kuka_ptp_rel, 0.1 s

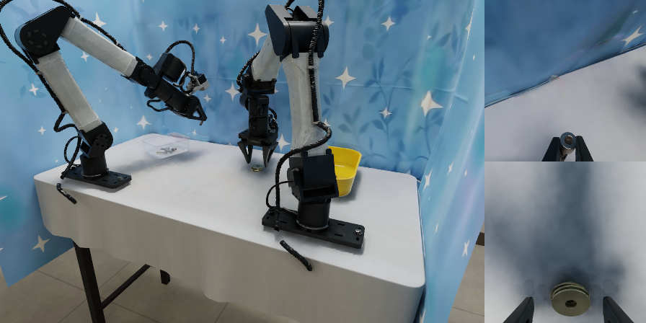R joints 41 110 72 -51 1 47, 264 -79 26, 2 0 -100, -11 -99 -1, 57. L joints -26 69 34 -3 2 -2, 314 141 130, 69 -38 -61, -44 -89 6, 13. Camera -552 -388 370, 85 38 -37, 40 -91 0

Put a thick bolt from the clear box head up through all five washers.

R: GRIP(57.3)
L: PTP_REL {A1 -0.94, A2 2.36, A3 -1.87, A4 7.47, A5 -0.39, A6 0.38}
L: GRIP(0.0)
